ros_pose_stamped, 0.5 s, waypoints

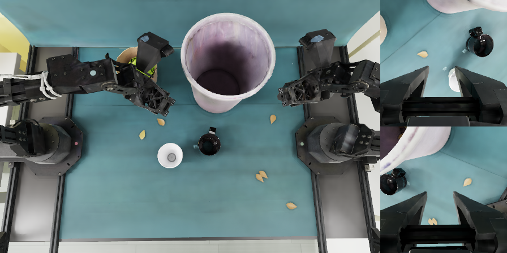R 109 -262 232, 17 32 -93, 35 -90 -25, 37. L 94 83 234, 9 -35 -93, -59 -77 24, 38. Camera -117 5 848, 22 -1 -98, 0 -100 1
right_pose: {position: {x: 0.1090, y: -0.2621, z: 0.2318}, orientation: {x: -0.969, y: -0.166, z: -0.111, w: 0.146}}
right_gripper: {position: 0.0366}
left_pose: {position: {x: 0.0941, y: 0.0831, z: 0.2340}, orientation: {x: 0.936, y: -0.298, z: 0.097, w: 0.159}}
left_gripper: {position: 0.0376}

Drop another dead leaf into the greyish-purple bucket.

right_pose: {position: {x: 0.0932, y: -0.3002, z: 0.0808}, orientation: {x: -0.996, y: 0.088, z: -0.013, w: 0.025}}
right_gripper: {position: 0.0382}
left_pose: {position: {x: 0.0421, y: 0.1628, z: 0.0845}, orientation: {x: 0.974, y: -0.226, z: 0.011, w: 0.022}}
left_gripper: {position: 0.0386}
